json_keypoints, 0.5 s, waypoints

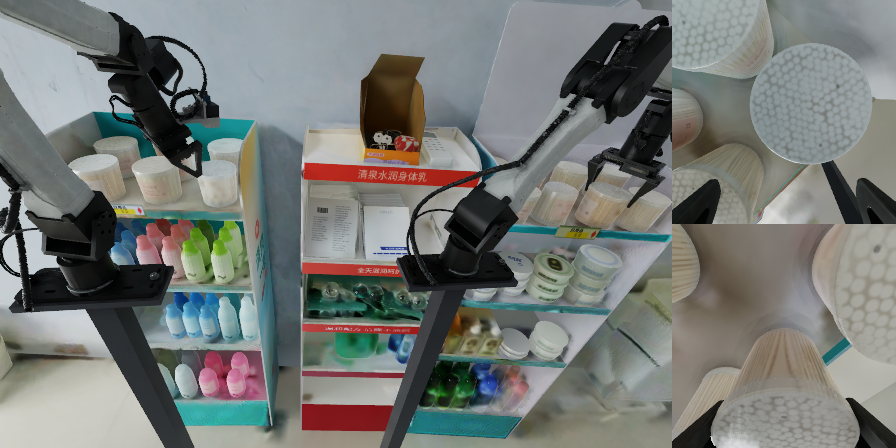R 134 -717 84, -1 4 -100, -86 -52 -1, 80. L 260 216 98, 26 -24 -94, -80 -59 -7, 93. Camera -418 -1 408, 81 -14 -57, -13 -99 6
{"right": {"points": [134.9, -722.3, 204.3, 176.9, -691.6, 85.2, 91.2, -743.3, 83.7]}, "left": {"points": [229.7, 245.5, 210.3, 215.0, 182.9, 94.3, 306.0, 249.8, 101.9]}}

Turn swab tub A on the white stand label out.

{"right": {"points": [137.1, -715.7, 219.3, 144.1, -665.6, 100.7, 126.3, -758.4, 98.1]}, "left": {"points": [225.9, 232.7, 211.5, 220.7, 158.7, 101.3, 314.3, 222.8, 112.8]}}
